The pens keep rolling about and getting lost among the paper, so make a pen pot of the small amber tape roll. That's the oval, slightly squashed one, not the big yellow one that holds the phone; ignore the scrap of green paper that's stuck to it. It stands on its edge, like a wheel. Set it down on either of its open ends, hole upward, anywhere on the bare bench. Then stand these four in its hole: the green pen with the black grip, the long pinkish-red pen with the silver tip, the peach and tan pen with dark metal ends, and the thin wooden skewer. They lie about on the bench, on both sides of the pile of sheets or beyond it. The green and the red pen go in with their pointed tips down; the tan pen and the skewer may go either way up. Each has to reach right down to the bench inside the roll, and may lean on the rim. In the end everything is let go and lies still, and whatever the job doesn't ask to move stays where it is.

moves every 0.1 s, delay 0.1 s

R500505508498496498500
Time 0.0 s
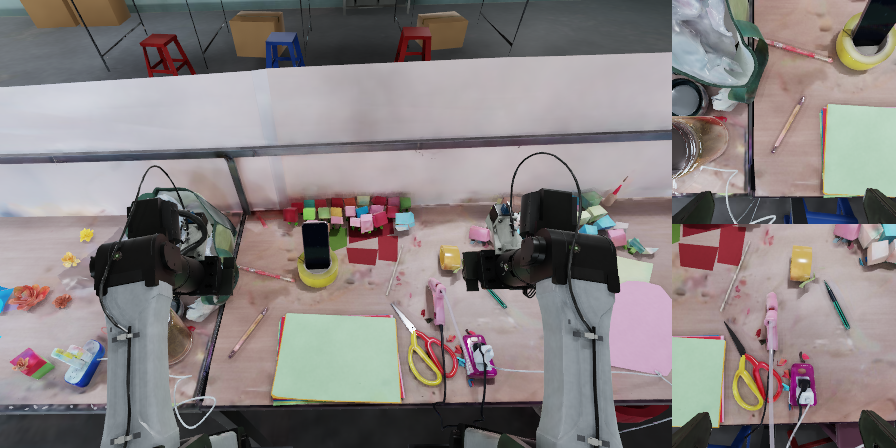C547 R570637343502587549600497502092 L432640341500589546600498504093

R500510516496493496500
R501516526494487493500
R501516534494482490500
R502515536495480488500
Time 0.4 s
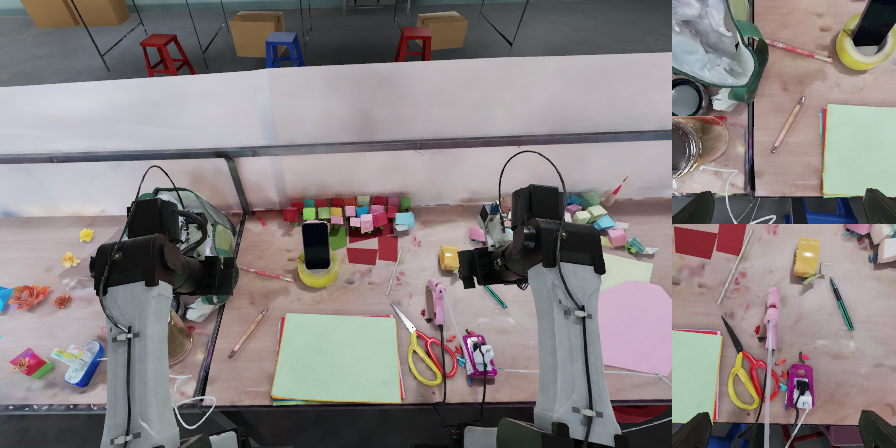C547 R570643348500591542599495510092 L432640341500589546600498504093

R502512537496478486500
R503511536497478486500
R503512536497478486500
R504515536496478486500
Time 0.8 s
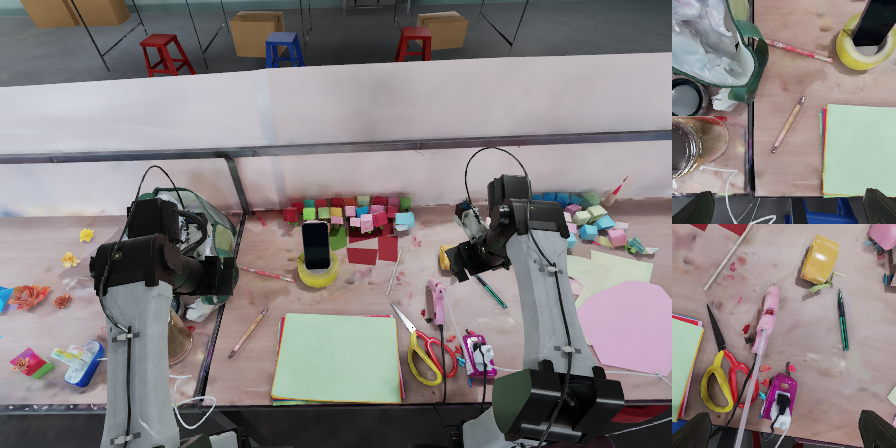C547 R570651358502594533594487531092 L432640341500589546600498504093

R503516537496477486500
R503517537496477486500
R503518537496477486500
R504519537495477486500
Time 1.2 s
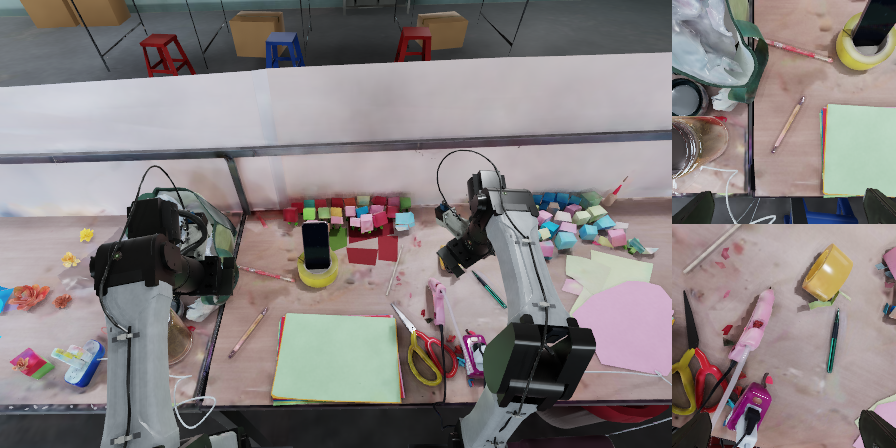C547 R570661369507596525583480553092 L432640341500589546600498504093

R504520537495477487500
R504520537496477487500
R504520537496477487500
R503519537496477486500
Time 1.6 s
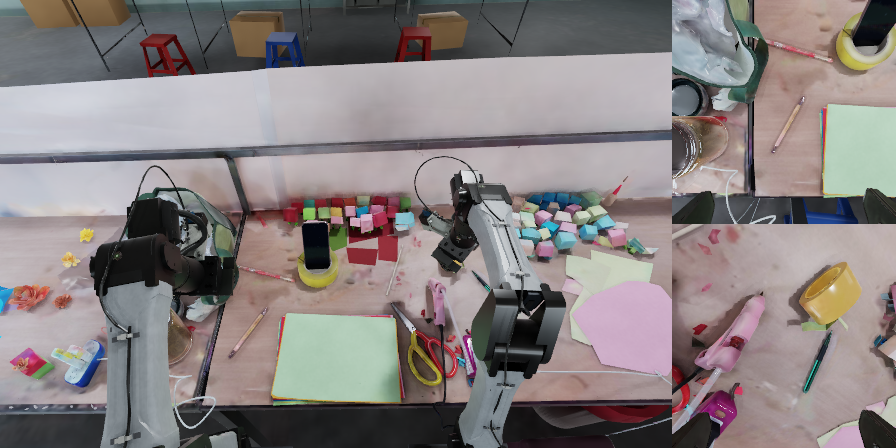C547 R570671379514597519566477571092 L432640341500589546600498504093

R503520537495477486500
R503520536495477486500
R503520535495477487500
R503520535495477487500
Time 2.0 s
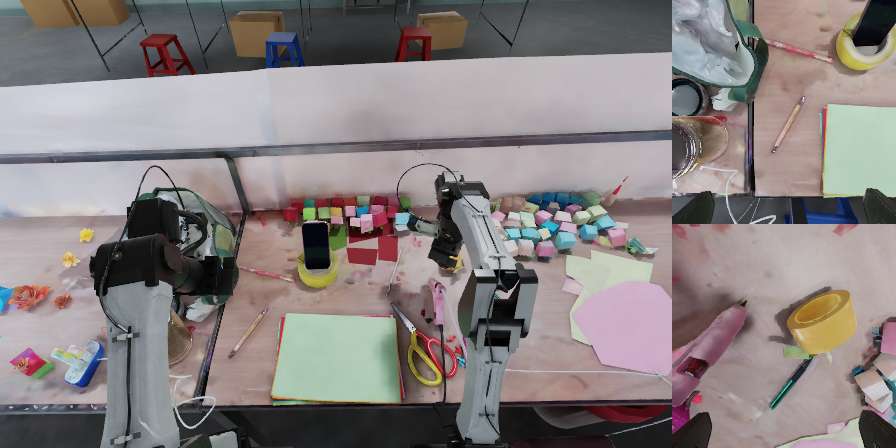C547 R570680389522596515546476586092 L432640341500589546600498504093

R502521535495476487500
R503525533495477487500
R504527530496479487500
R505522524497483490500
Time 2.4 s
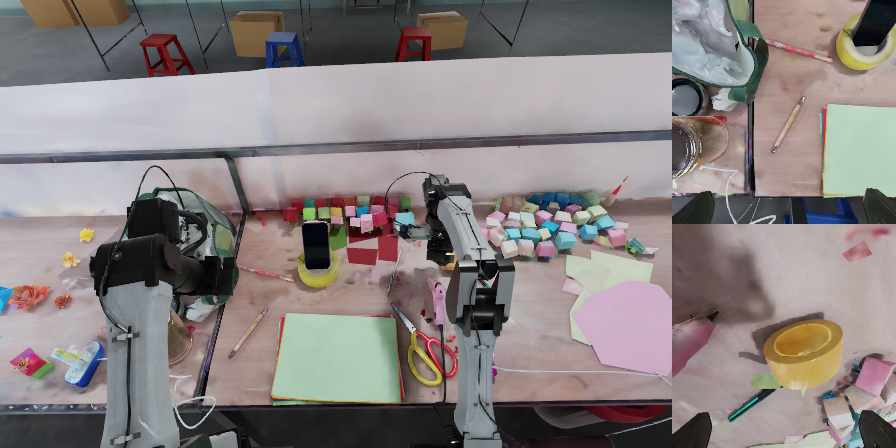C547 R571692399531594514520479596092 L432640341500589546600498504093

R506518515496488492500
R507514510497492495500
R507513508499495496500
R505508507500497497500
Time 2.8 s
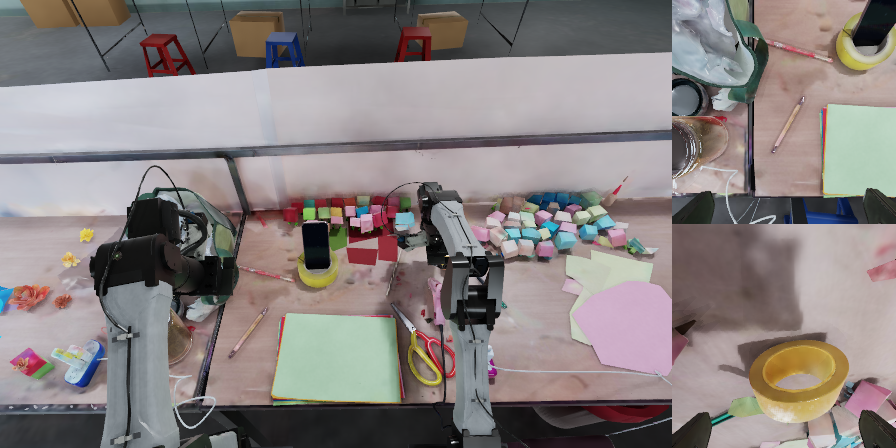C547 R572698401534593513510483598092 L432640341500589546600498504093

R505509503499498498500
R505513500498499499500
R504505501499500499500
R504496501501501500500
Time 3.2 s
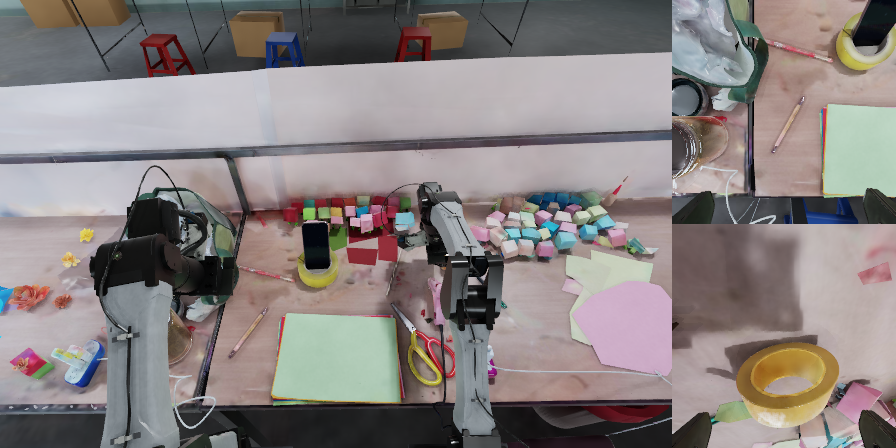C547 R572699402535593514508482598092 L432640341500589546600498504093

R504495501
R504495502
R504495502
R504495502
R504495502
R504495502
R504495502
R504495502
R503495502
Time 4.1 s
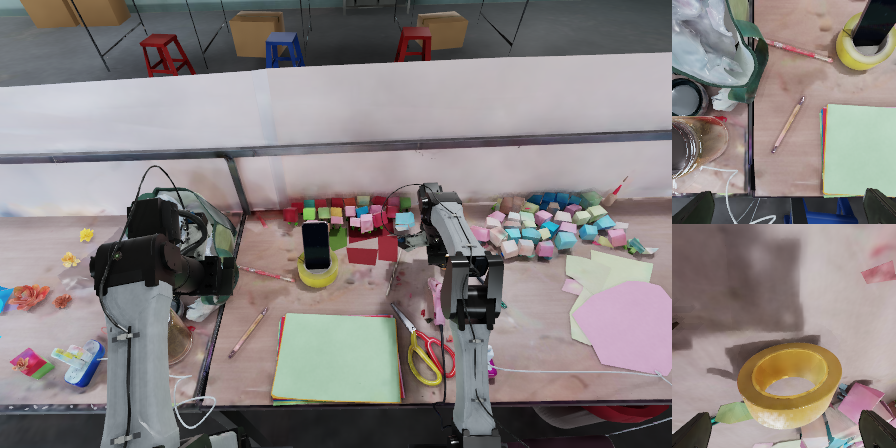C547 R573699402535593514508482598092 L432640341500589546600498504093

R501495502
R500495502
R500495502
R500495502
R500495502
R500495502
R500496502
R500496502
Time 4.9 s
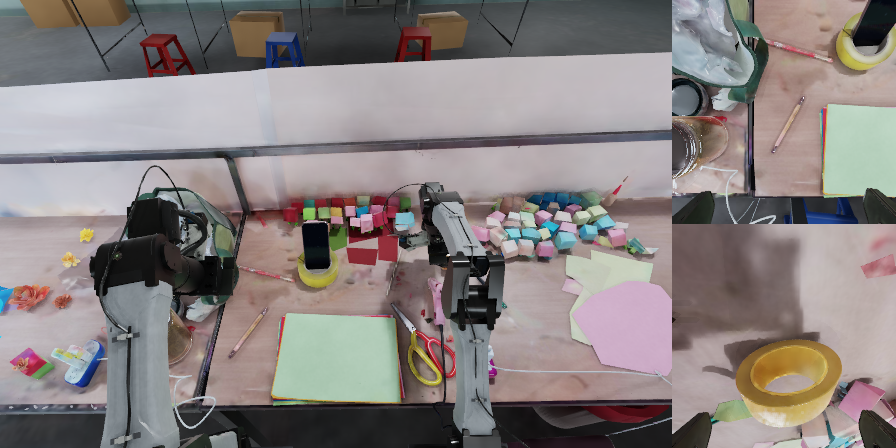C547 R573699402535593514509482598092 L432640341500589546600498504093

R499497501
R499497501
R500497501
R500497501
R500497501
R500498500
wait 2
R503504500500499500500
R507509500500498500500
R512518501499497500500
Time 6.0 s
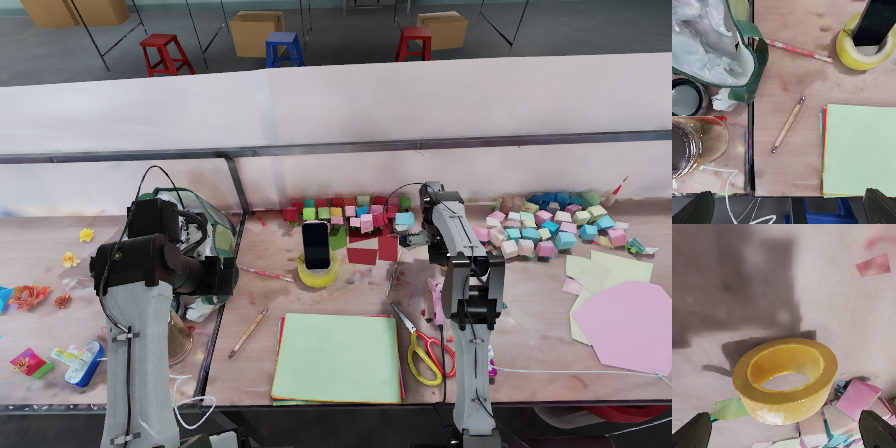C547 R574698403535592516508480598092 L432640341500589546600498504093

R514526497497496500500
R512530496496496500500
R507532494494497500500
R503529494494498501500
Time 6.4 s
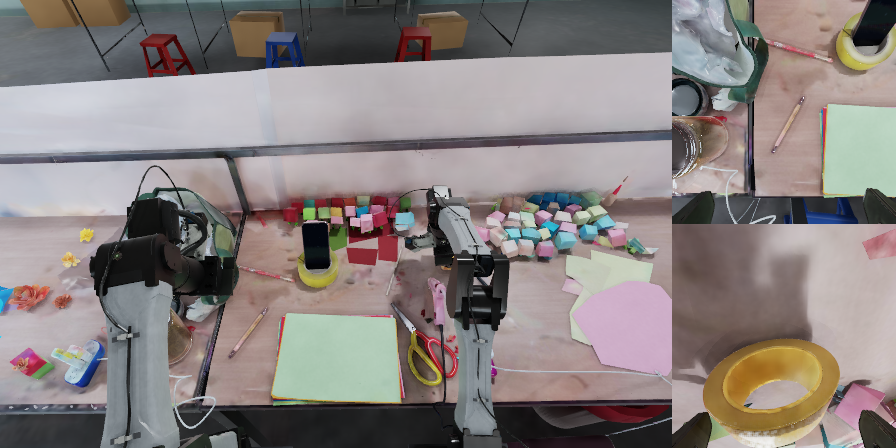C547 R579703405536592518507478597092 L432640341500589546600498504093

R501531495495498501500
R502535495495498501500
R501535492493499501500
R500533491492499501500
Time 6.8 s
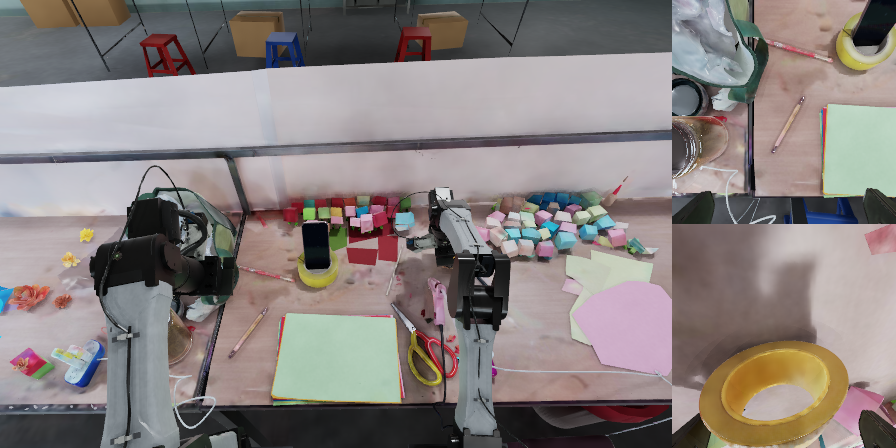C547 R580705406536591520506477597092 L432640341500589546600498504093

R499530492493499502500
R497520494496499501500
R495511497498499501500
R495511496
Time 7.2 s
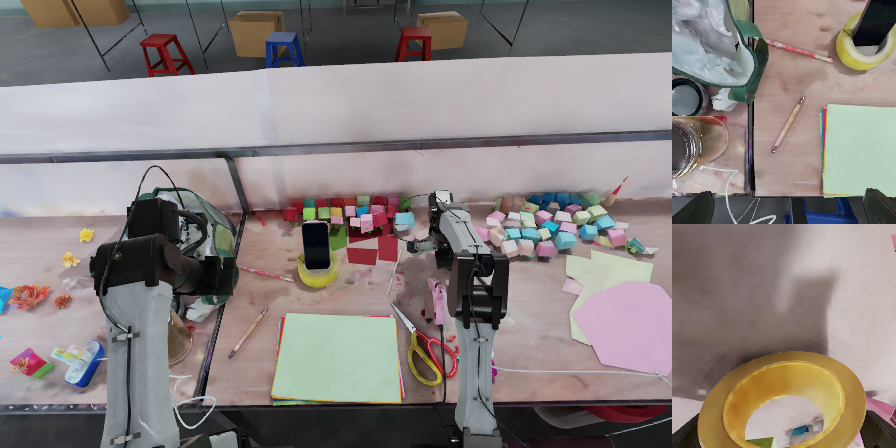C547 R581707406536591518506478597092 L432640341500589546600498504093

R495512496497499501500
R495512496497499501500
R495512496497499501500
R495512496497499501500
R495511496497499501500
R495511496497499501500
R496511496497499501500
R496511496497499501500
R497511496497499501500
R497511496
R497511496
R497511496
R497511496
R497511496
R498509496
R499507497
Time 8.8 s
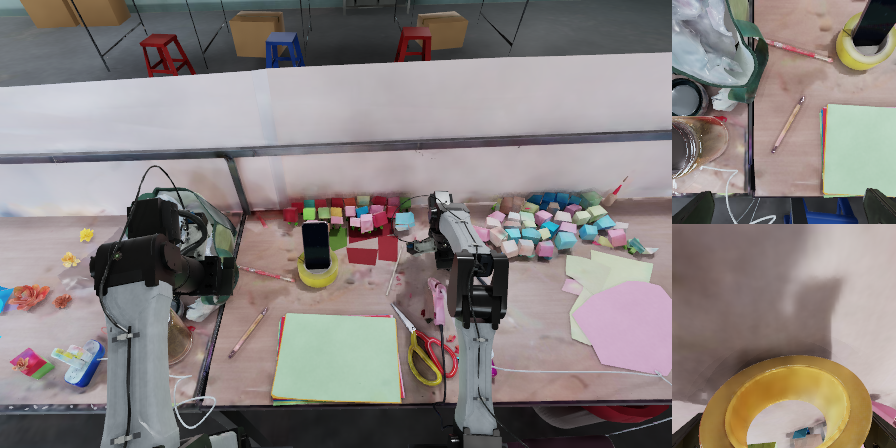C547 R580709405536592517505480598092 L432640341500589546600498504093

R499503499
hold
hold
R499501500500500500495
R499502500500500500495
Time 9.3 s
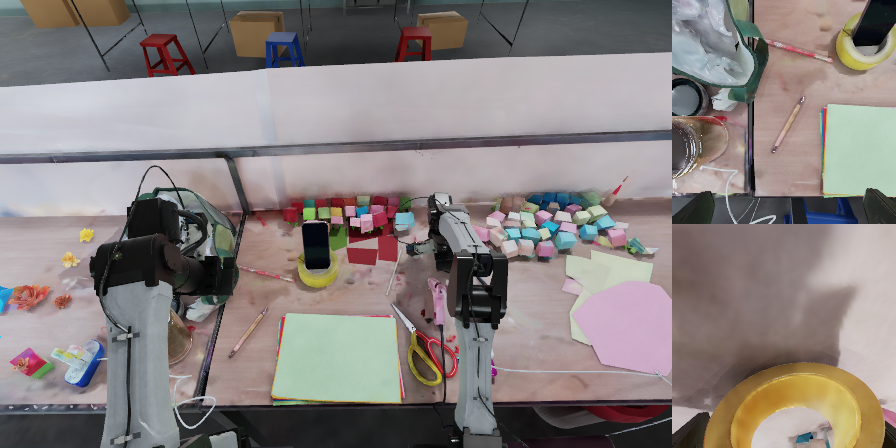C547 R580710405536592516505481598091 L432640341500589546600498504093

R499501500500500500490
R499501500500500500490
R499501500500500500490
R499501500500500500490
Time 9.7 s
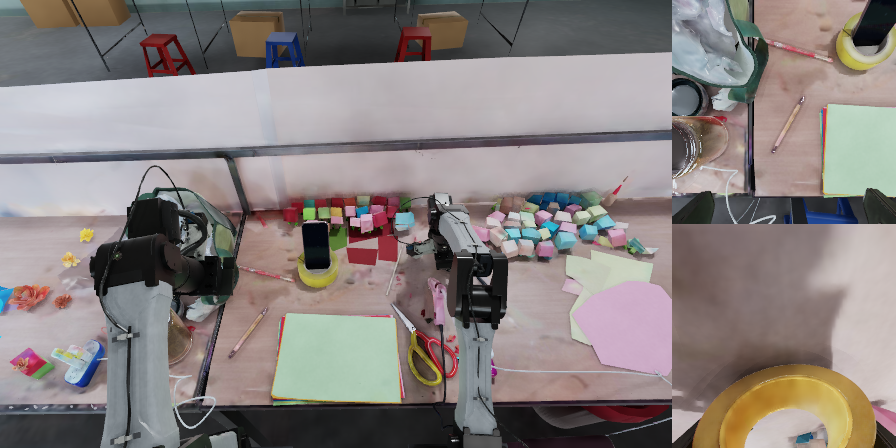C547 R580710405536592516505481598083 L432640341500589546600498504093

R499501500500500500495
R499501500500500500495
R499488502501501501495
R498475504503501501505
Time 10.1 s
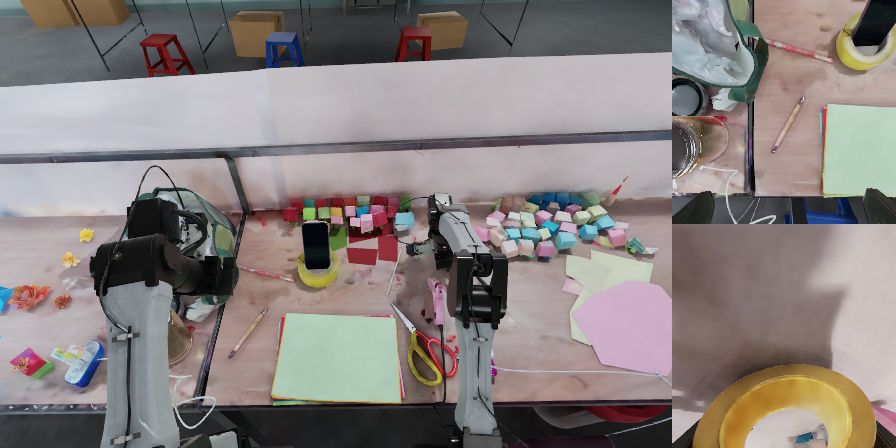C547 R580710405536592516505481598083 L432640341500589546600498504093

R489461506508503506500
R481448512514505511500
R472446513519507515500
R466443516523509518500
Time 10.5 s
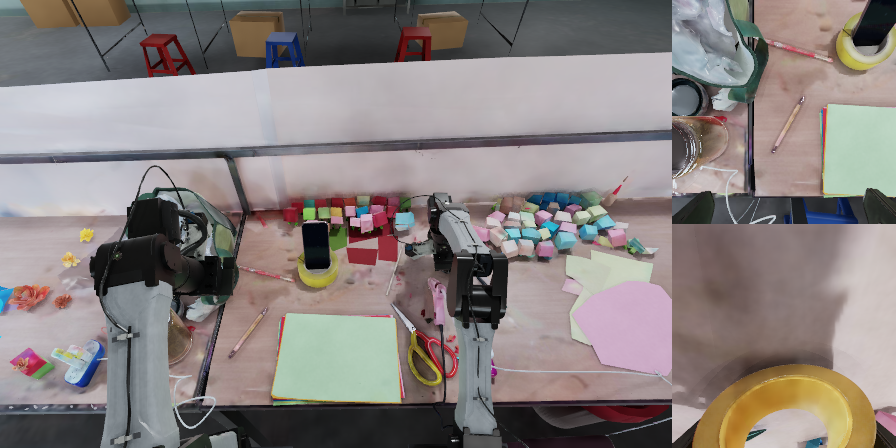C547 R577709403530594513508484598083 L432640341500589546600498504093

R463445514524510520500
R463454508521510521500
R462463504518510522500
R462467501517510523500
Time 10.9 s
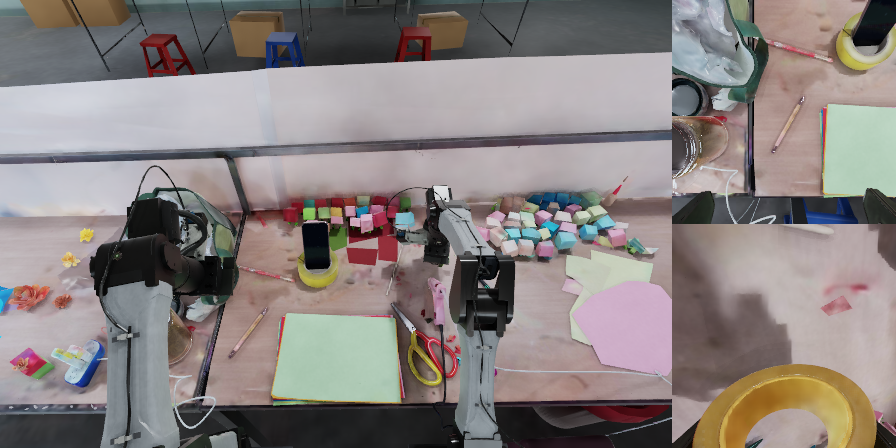C547 R567701406514595529520469593083 L432640341500589546600498504093

R460467500517510524500
R459466498516510524500
R458466495516510525500
R457468494515510525500
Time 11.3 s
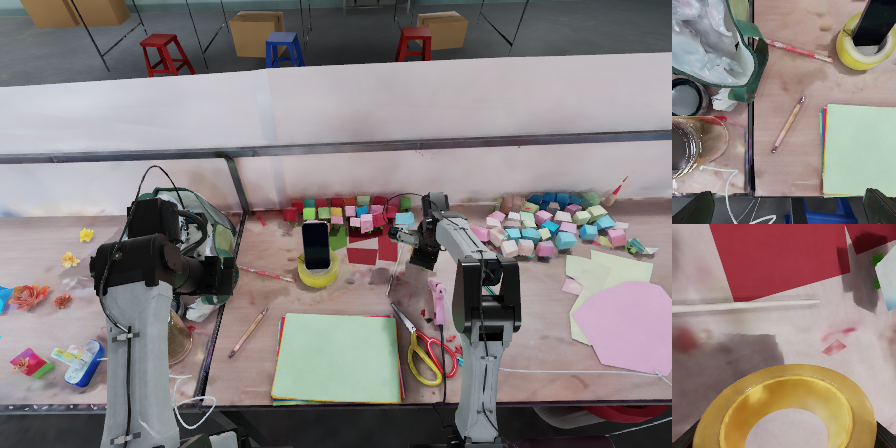C547 R556701404498592540535463586083 L432640341500589546600498504093

R457471490514510526500
R457473489513511526500
R457475487512511526500
R458475487512510527500
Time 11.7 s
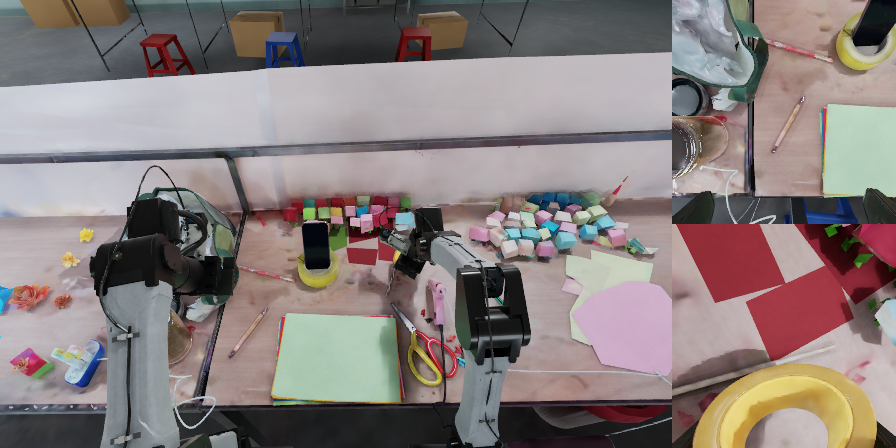C547 R543701400482584551550463578083 L432640341500589546600498504093

R459475486512510527500
R461476485511510527500
R462476485510509527500
R463476486509509528500
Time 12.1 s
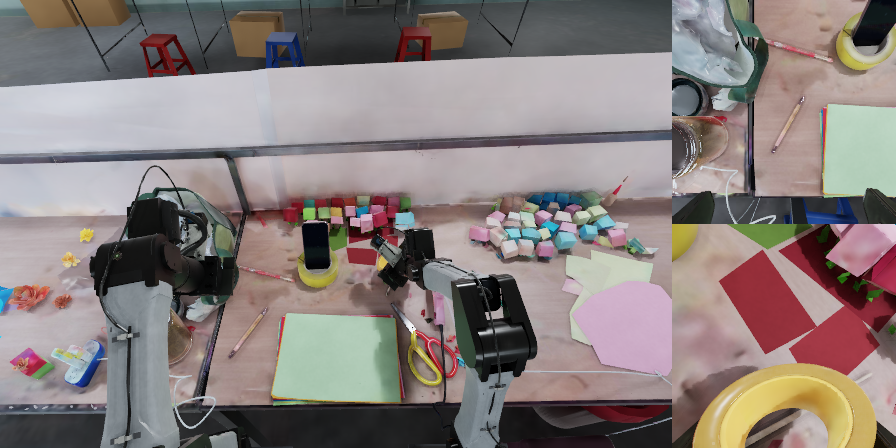C547 R531702395468571562564468570083 L432640341500589546600498504093

R464482485508509528500
R464488484506509528500
R476488488503507521500
R478494489502507520500
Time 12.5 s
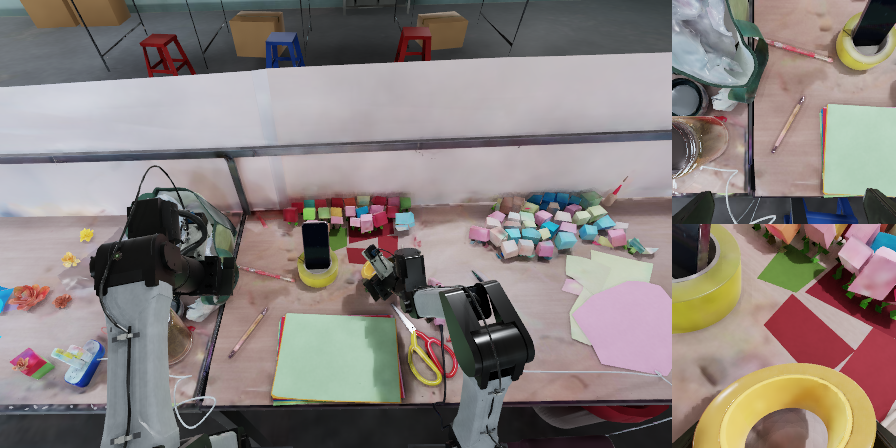C547 R518704388456556570576481563083 L432640341500589546600498504093

R480496491503507519500
R480504490501507518500
R484510488499507515500
R488506492500507514500
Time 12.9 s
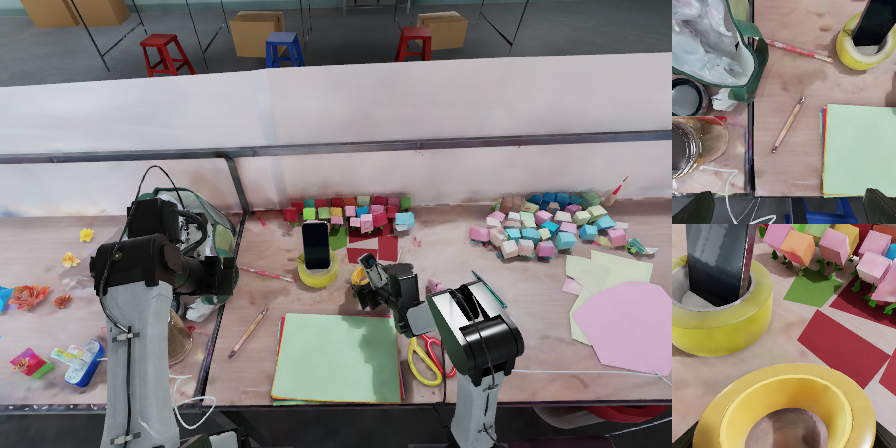C547 R512704384450545574580490560083 L432640341500589546600498504093

R493499497501507510500
R497497501501506508500
R498494503502505507500
R501485508504505505500
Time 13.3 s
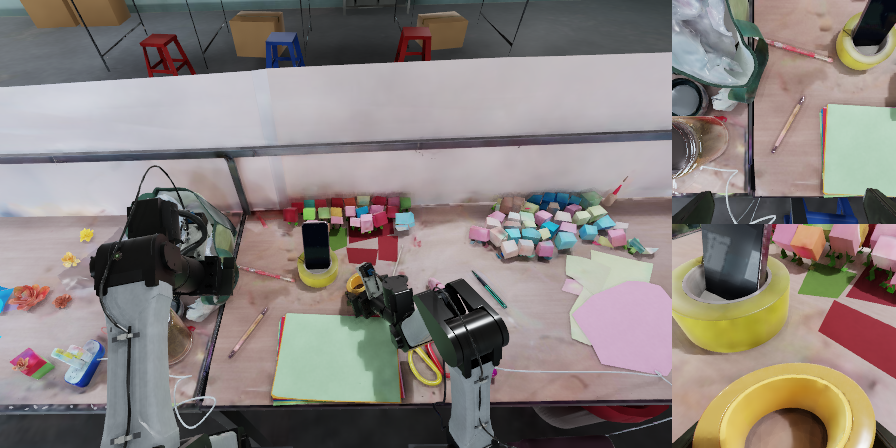C547 R509708380449541575582498557083 L432640341500589546600498504093

R502478512505504504500
R502477513505503503500
R502477512505503503500
R501476512505503503500
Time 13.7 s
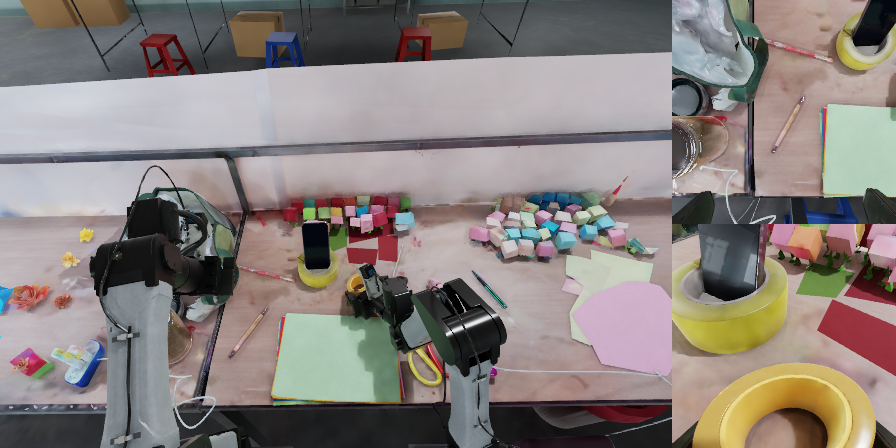C547 R509708380449541576583499556083 L432640341500589546600498504093

R500476512506503503500
R500476512506503503500
R500475513506503504500
R501475513506503504500
R501475513506503504500
R500475512506502503500
R500475512506502503500
R500475512506502503500
R500475512506503503500
R500475512506503503500
R499476512506502503500
R499476512506502503500
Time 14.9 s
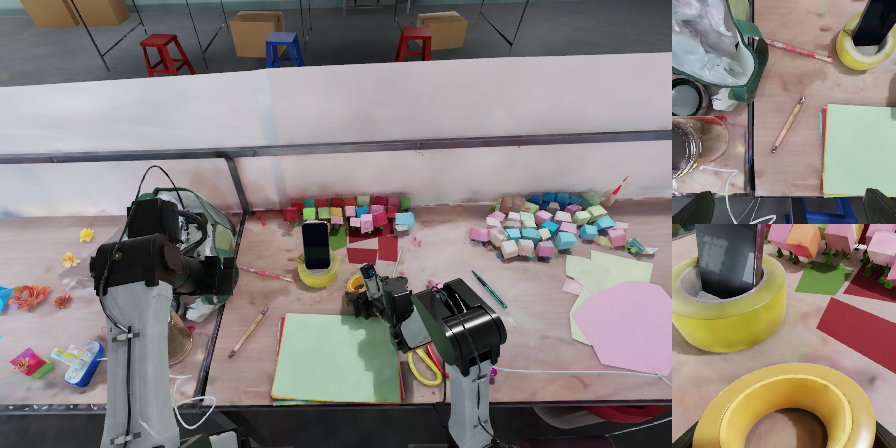C547 R510708380450541576583499556083 L432640341500589546600498504093

R499476512506502503500
R499476512506502503500
R499476512506502503500
R499476512506502503500
R499477511506502503500
R499483508504501502500
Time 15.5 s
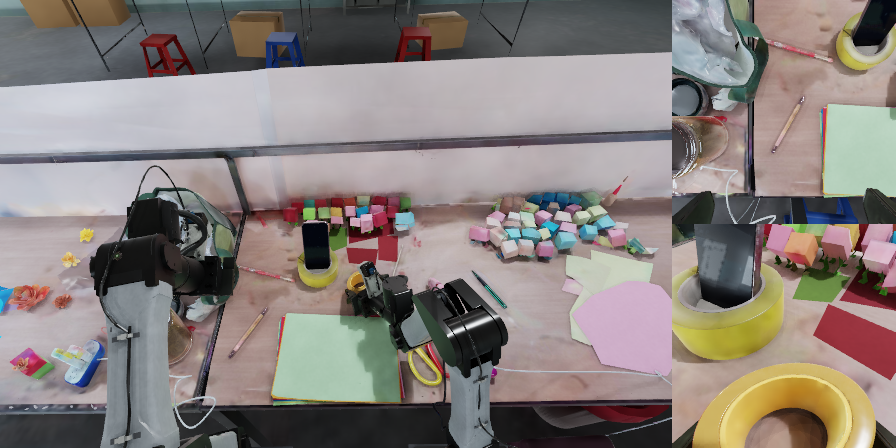C547 R509705382450538578584498555083 L432640341500589546600498504093

R500492504
R500496502
R500496502
R500496502
R499499502
R499503501
R499505501500501501500
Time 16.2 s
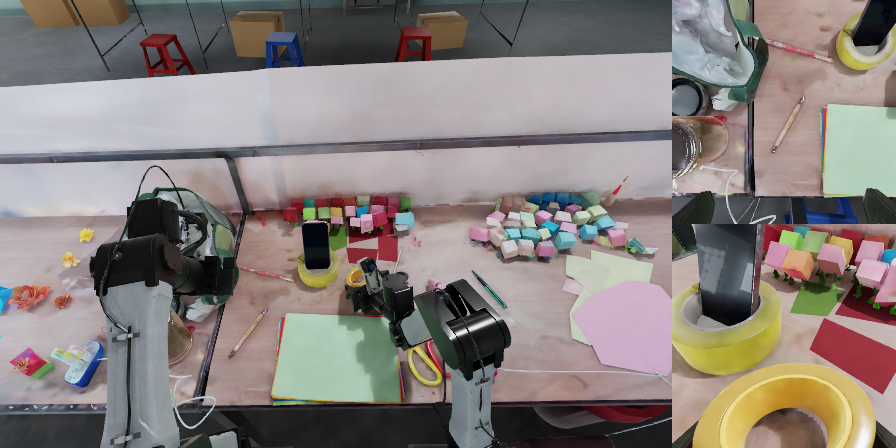C547 R509703383450536578584498554083 L432640341500589546600498504093

R500509501
R500515500498502500500
R500519499497502499500
R500523498496502499500
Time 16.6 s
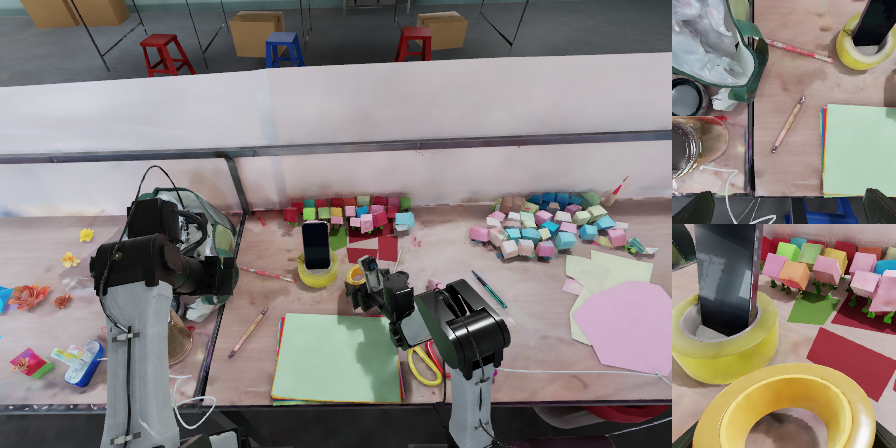C547 R509702384450533580585498553083 L432640341500589546600498504093

R499522498497502499500
R499522497497502500500
R499523497496501499500
R499524496496501499500
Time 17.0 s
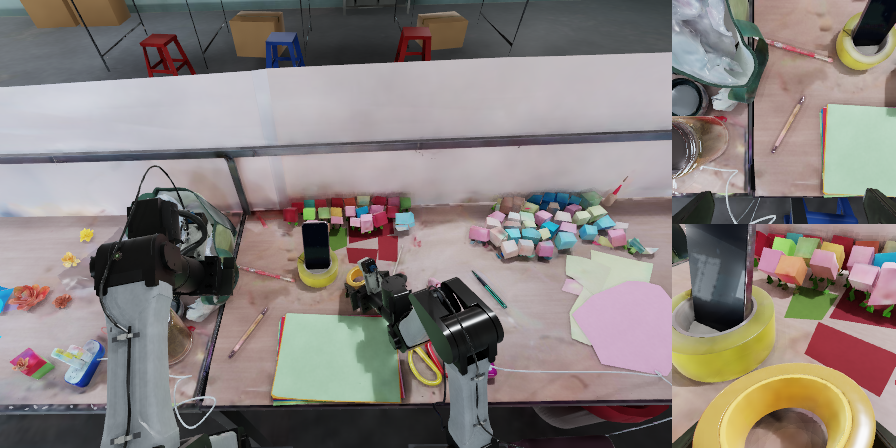C547 R509704384452533581586499551083 L432640341500589546600498504093

R499523497496500499500
R499523496496500499500
R500523496496500499500
R499522497497500499500
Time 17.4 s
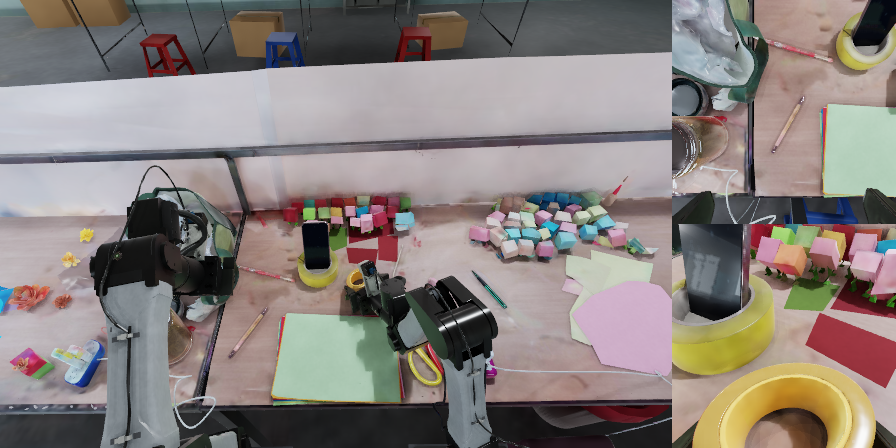C547 R509707384452534581586499551083 L432640341500589546600498504093

R500523496496500498500
R500523495495500498500
R500521495495500498500
R500524495495500498500
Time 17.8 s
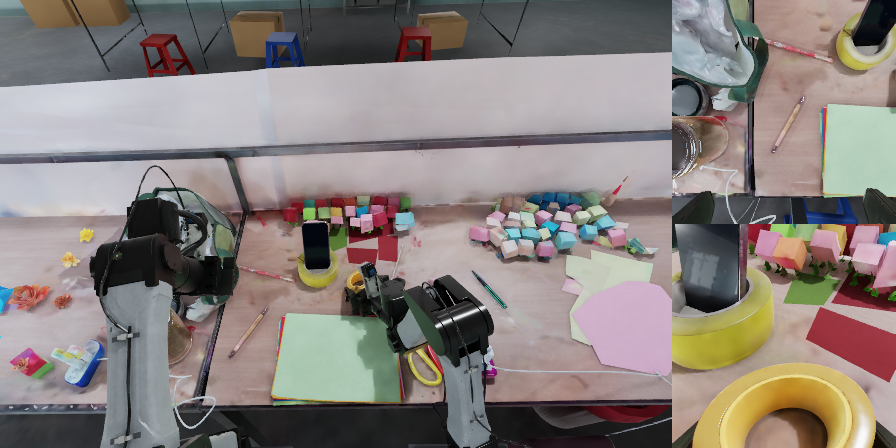C547 R509709384453535581586499551083 L432640341500589546600498504093

R500527494494499498500
R500529493493499498500
R500500500500500500500
R500500500
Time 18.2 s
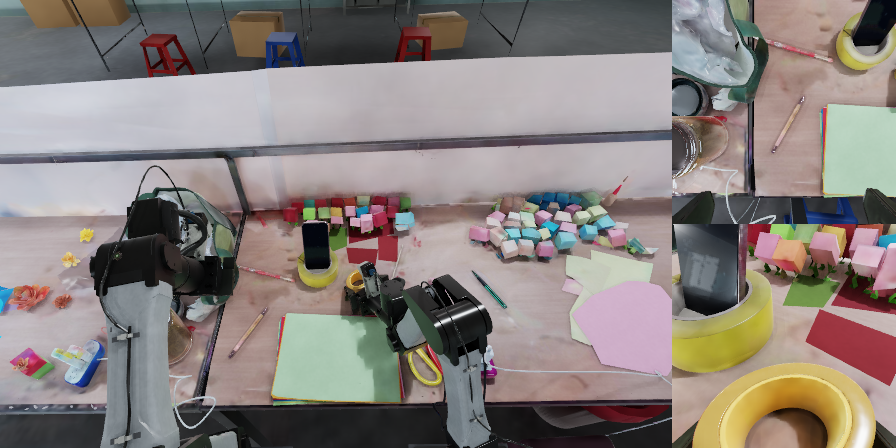C547 R509709384453534581586499551083 L432640341500589546600498504093

hold
hold
R500502499500500500514
R500502499500500500510
R500502499499500500507
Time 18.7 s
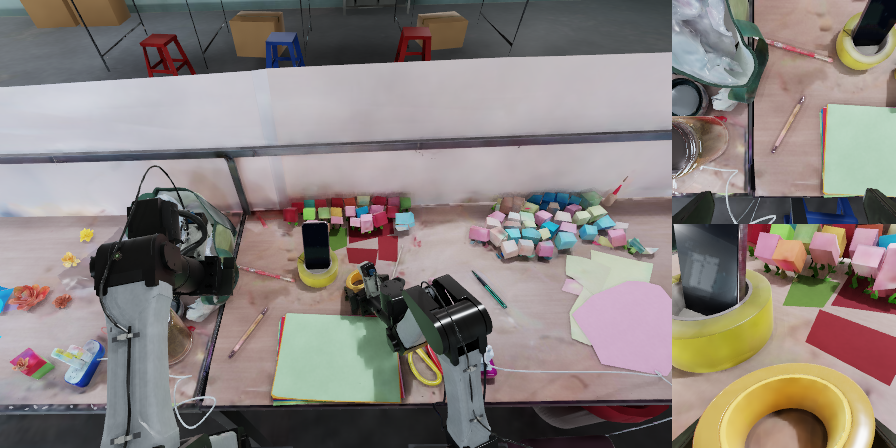C547 R509709384453533581586499551092 L432640341500589546600498504093

R500503499
R500502499
R500502499
R506495490
R512487481
R519472473497502499500
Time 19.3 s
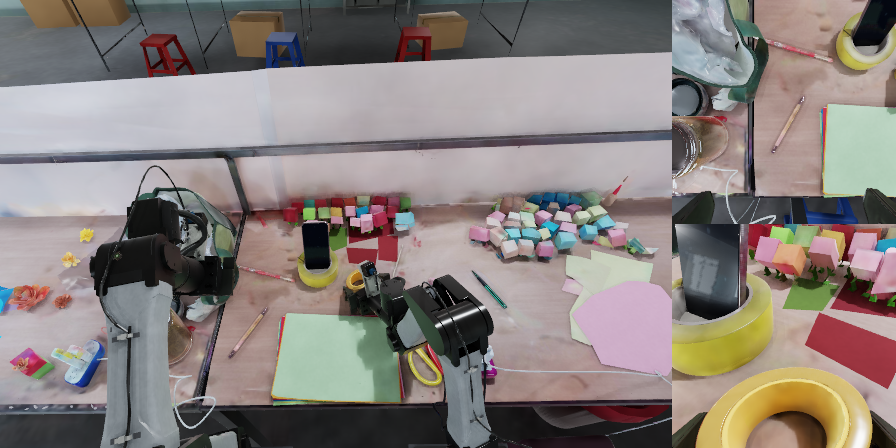C547 R509706384453532582586499551092 L432640341500589546600498504093

R525467470494503499500
R525466490491508500500
R522472508489511501500
R517494519485512500500
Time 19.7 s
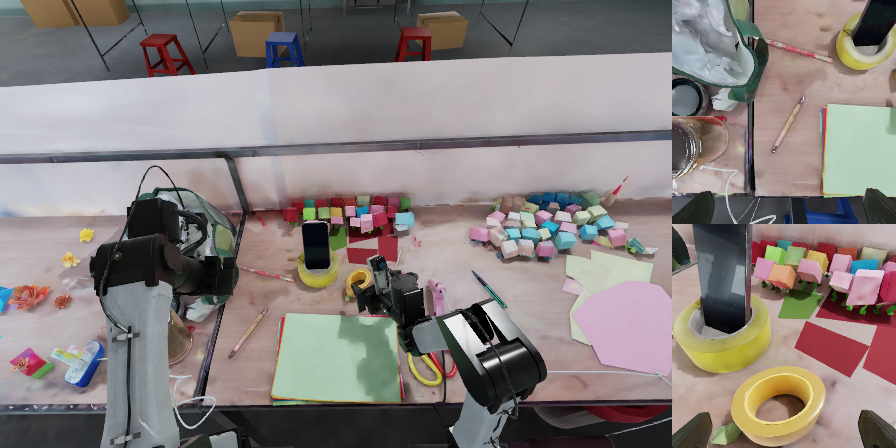C547 R515694378456539581588502547092 L432640341500589546600498504093

R516503524485514500500
R517511523483514499500
R518518521482515499500
R519520521481515498500
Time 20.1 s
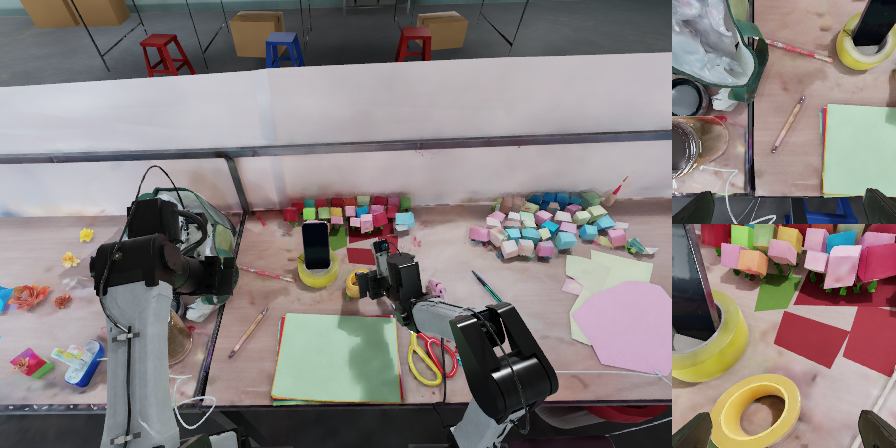C547 R519692384467554577593507535092 L432640341500589546600498504093

R520521519479516498500
R521516519480516499500
R521512521482517499500
R521514519482517499500
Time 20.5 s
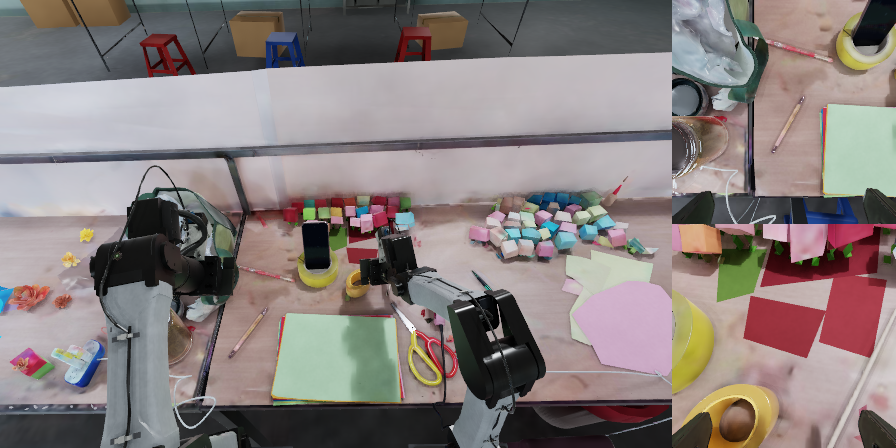C547 R524694390479572566598511519092 L432640341500589546600498504093

R520517517481517499500
R520519516481517498500
R520519516481517498500
R520519516481517498500
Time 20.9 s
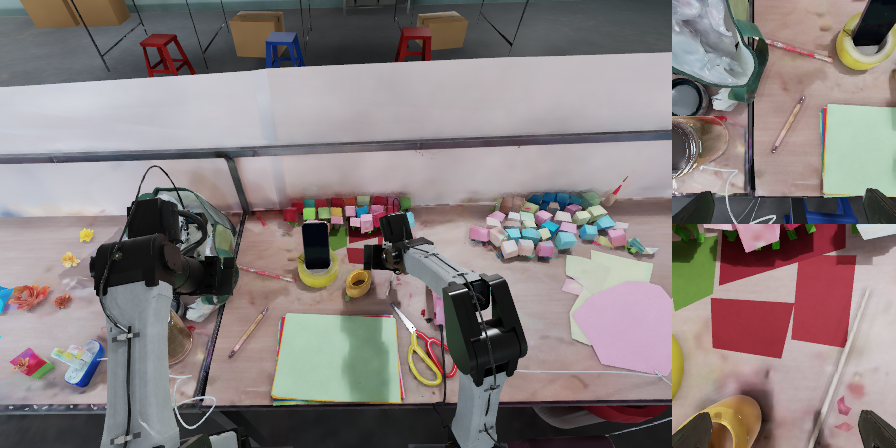C547 R529695394490585552599511501092 L432640341500589546600498504093

R521519516481517498500
R521519515482517498500
R521519514482517498500
R522524510482517497500
